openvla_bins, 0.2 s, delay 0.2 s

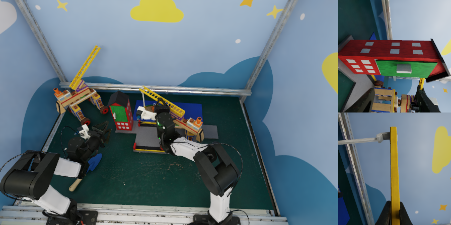R -43 -57 873, -12 -81 57, 9 -58 -81, 10. L -303 71 897, 43 -67 61, 4 -66 -75, 61. Camera 901, 3 -62 -78

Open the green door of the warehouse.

128 128 128 128 128 128 16 128 128 128 128 128 128 170
